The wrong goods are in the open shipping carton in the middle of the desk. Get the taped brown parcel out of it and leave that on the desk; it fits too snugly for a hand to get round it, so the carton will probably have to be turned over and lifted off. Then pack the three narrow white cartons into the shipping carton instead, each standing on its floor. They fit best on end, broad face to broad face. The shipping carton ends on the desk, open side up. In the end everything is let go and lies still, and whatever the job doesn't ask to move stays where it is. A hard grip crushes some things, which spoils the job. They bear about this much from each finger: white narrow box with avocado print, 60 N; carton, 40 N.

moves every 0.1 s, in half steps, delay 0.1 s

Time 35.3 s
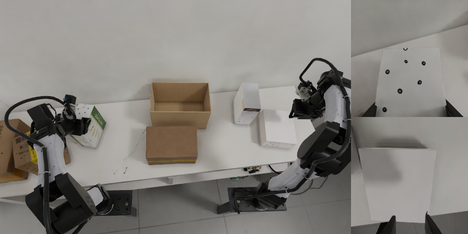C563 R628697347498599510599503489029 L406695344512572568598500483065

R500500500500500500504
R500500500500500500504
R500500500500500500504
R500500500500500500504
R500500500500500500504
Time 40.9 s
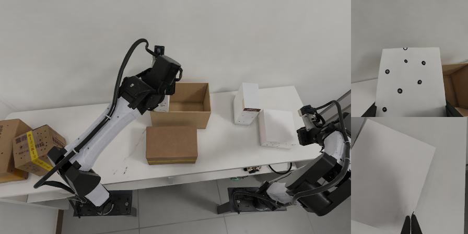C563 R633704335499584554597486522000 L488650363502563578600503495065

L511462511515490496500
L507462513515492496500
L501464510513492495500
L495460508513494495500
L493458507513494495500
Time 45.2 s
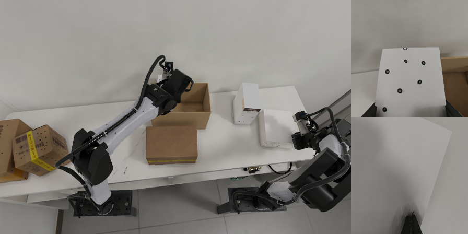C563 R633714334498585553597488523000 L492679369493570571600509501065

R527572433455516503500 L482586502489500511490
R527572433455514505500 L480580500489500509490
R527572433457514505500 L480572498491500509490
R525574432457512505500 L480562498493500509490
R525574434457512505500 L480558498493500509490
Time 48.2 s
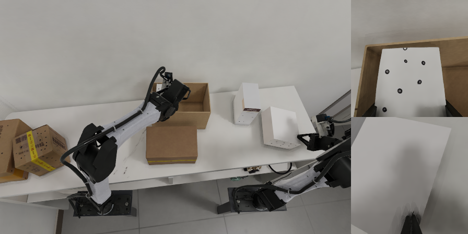C563 R638714333459571557591534523000 L490694369490573568599514500065

R525560471474494501500
R523560472476494501500
R521558474477494504500
R519558474479492506500
R519556476479492506500
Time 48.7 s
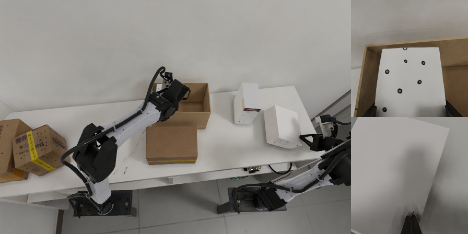C563 R641715333454568558589540523000 L490694369490573568599514500065

R516554478481492506500
R512554479481492506500
R508552481483492508500
R506550483483492508500
R506550485485492508500
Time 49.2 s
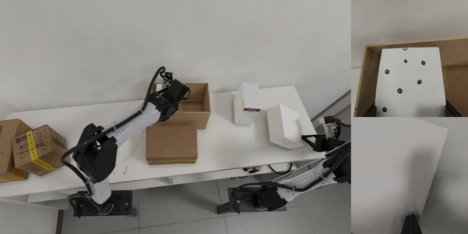C563 R643715333451564559586545523000 L490694369490573568599514500065

R503548486485492508500
R503548488487492511500
R501548490489492511500
R503546492491492511500
R501546494493492509500
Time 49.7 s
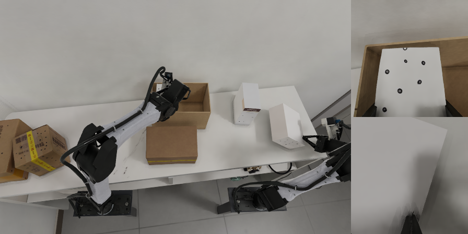C563 R645716333447560560583550523000 L490694369490573568599514500065

R500546496493492509500
R500546498493492511500
R500548498493492513500
R498552498493492513500
R496552498493492513500
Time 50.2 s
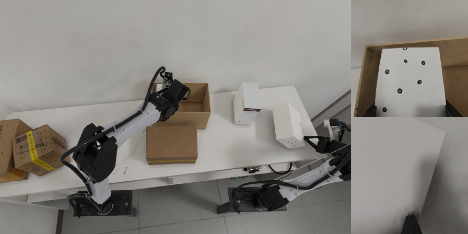C563 R647718333445556562581554524000 L490694369490573568599514500065

R494552495495492513500
R496546496495492513500
R500538500497494512500
R506526503499496506500
R508522505501496506500
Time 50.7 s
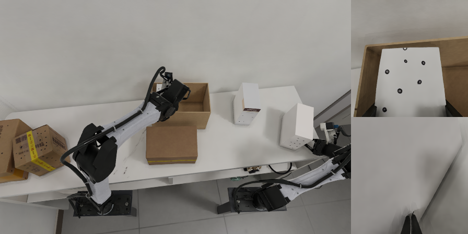C563 R646724332439551560575561524000 L490694369490573568599514500065

R508522505501498508500
R510522505501498508500
R508516505
R508512505
R508508505
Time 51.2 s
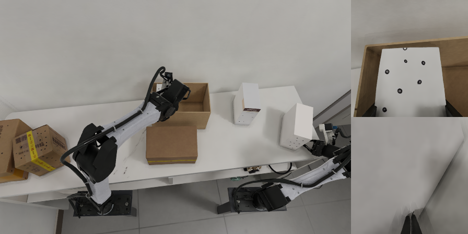C563 R646726332436549560573563526000 L490694369490573568599514500065

R508508505
R508510505
R504508502
R502506500
hold
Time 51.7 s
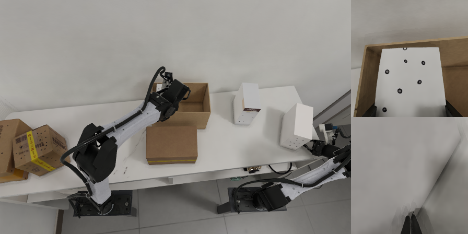C563 R647727333436548560572564526000 L490694369490573568599514500065

hold
hold
hold
hold
R508486499500500500504 L504502498500500500514
R518472498 L508500499500500500511
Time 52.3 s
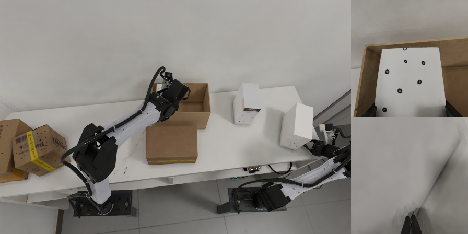C563 R647727333436548560572565526000 L490694370490573568599514500067

R534458500499502494500 L506500499500500500506
R544454501497504492500 L508494499
R554450504488508485500 L506476499
R562448507480514482500 L506462499
R550456503478514484500 L508454501
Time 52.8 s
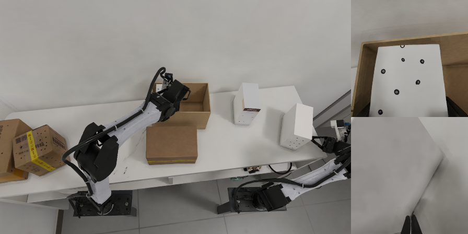C563 R655719334440551561575562523000 L489695369489574566599516499075

R550440501472520479500 L513416507509500495500
R556420502467524472500 L513388507509498495500
R554398502463528468500 L507366509509504491500
R544390501461530466500 L501364510509510487500
R522398498457532467540 L474394503502524486500
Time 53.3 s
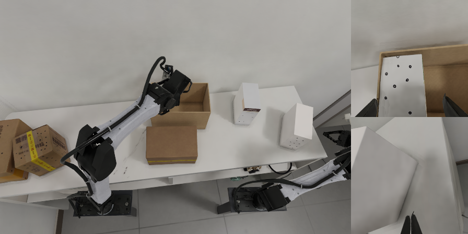C563 R668707335458569559585552500000 L489681369489576564599516497075

R504408500455530471540 L456412497500536484500
R483422504455528473540 L439420485498546486500
R475430505455526473540 L436432475495552489500
R478448502464522478540 L463452474497544494500
R473460505464518478523 L467464470494544495516
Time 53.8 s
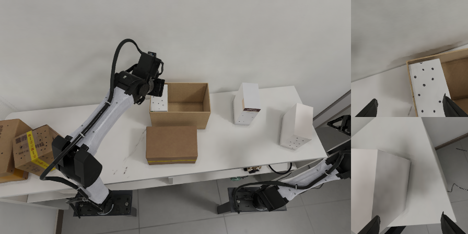C563 R665694337475587543590538477083 L473670371507579561597508478075

R467466508464516478508 L459466467492544497516
R462464512464514476500 L449460468494542495508
R456462519467510474500 L445444472501542492500
R457464522469508472500 L451432473507544489500
R457470522469506472500 L452422477511542487500
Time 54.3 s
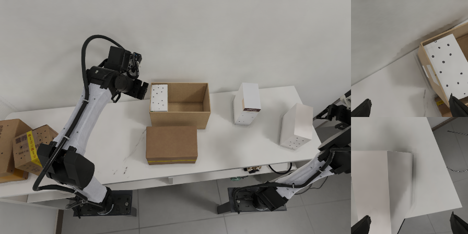C563 R657693341481595526591526468090 L460671367517585549592504460091

R470470513477506475500 L476424481517536490500
R476474514481506474500 L485424486519534488500
R478478514482504476500 L488430485517530488500
R476480516484502478500 L481432490519526488500
R478480518486502480500 L487440491517524490500
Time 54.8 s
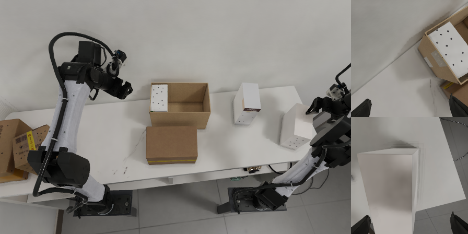C563 R649692346489599511593514466090 L449666365530584546584499446091

R485486512488502483500 L495446491515522492500
R495490510490502483500 L503452494515516494500
R495498508490502485500 L506460499513514493500
R495500508489502487500 L506466501511512493500
R491500509489500487500 L504466502513510493500
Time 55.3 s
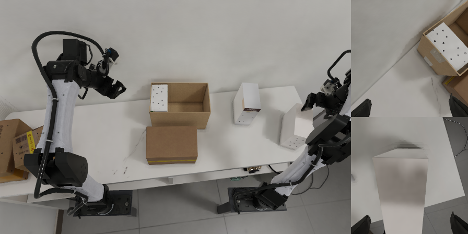C563 R645691348494600505594507467090 L445662365538580546579498439091

R491500511491500487500 L502466504513508493500
R491498511491500487500 L502466504513508493500
R495496508493500489500 L506468503511508495500
R500496504493500489500 L510470503510506497500
R502496502495502489500 L512470501508506497500
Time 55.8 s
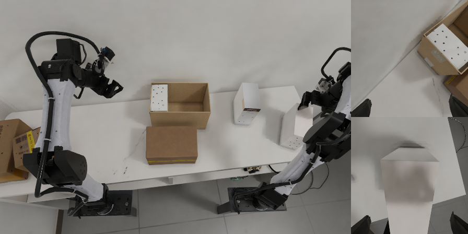C563 R643691350496600502595505468090 L443661365541579547577498437091

R502496502497502490500 L512470499508504497500
R502496502497500492500 L512470501508502497500
R502496500497500492500 L510470499508502497500
R502496502497500492500 L510474499506502497500
R502496500 L508480497
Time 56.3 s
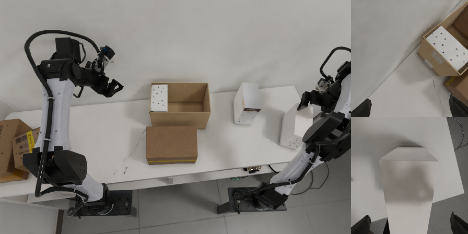C563 R643691350498600500595502467090 L443659366542577548577499436091

L508488497
L505494494
L502494496
L500494496
L500494496
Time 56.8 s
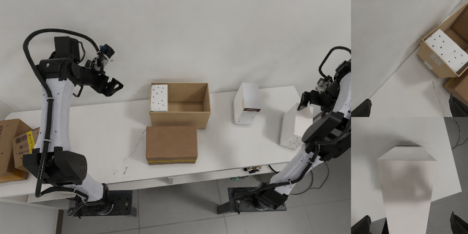C563 R643691350500600499594500467090 L444658366543576548576498435091

L500496498
L500496498
hold
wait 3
R498510500
R498522500
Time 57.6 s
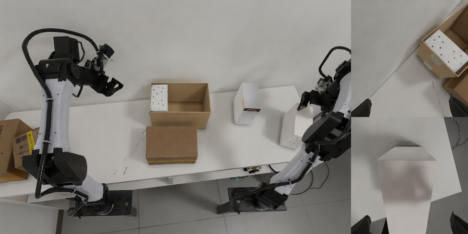C563 R643691350500600499594499467090 L444657365543576549576499436091

R494546495
R489560489
R487560487
R487552487
R489544489
